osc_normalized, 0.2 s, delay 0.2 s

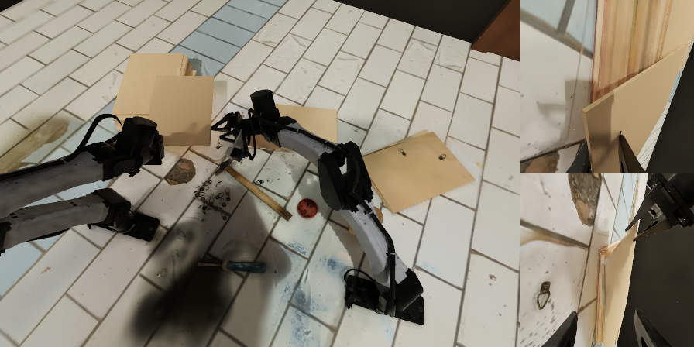R 344 198 77, -21 92 -33, -11 32 94, 51. L 257 370 72, 71 21 -67, 64 18 74, 22. Camera -95 -56 721, 45 11 -88, 27 -96 2

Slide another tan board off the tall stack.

[-0.001, -0.003, -0.003, 0.000, 0.000, 0.000, -0.08, 0.000, 0.000, 0.000, 0.000, 0.000, 0.000, 0.55]
